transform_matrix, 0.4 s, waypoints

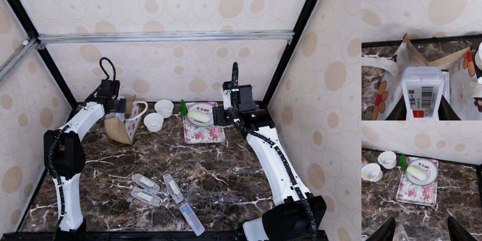R 393 -236 303, 74 12 -66, 17 -99 1, 71. L 580 234 156, 68 2 -74, -3 -100 -6, 39. Camera -137 -69 882, 65 0 -76, -1 -100 0
right matrix: 0.649 0.170 0.742 0.393 0.123 -0.985 0.118 -0.236 0.751 0.015 -0.660 0.303; gripper: 0.071
left matrix: 0.736 -0.032 0.677 0.580 -0.063 -0.998 0.021 0.234 0.674 -0.058 -0.736 0.156; gripper: 0.039

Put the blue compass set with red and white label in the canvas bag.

right matrix: 0.649 0.171 0.742 0.394 0.123 -0.985 0.119 -0.236 0.751 0.015 -0.660 0.303; gripper: 0.072
left matrix: 0.749 -0.030 0.662 0.579 -0.060 -0.998 0.023 0.234 0.660 -0.057 -0.749 0.149; gripper: 0.015
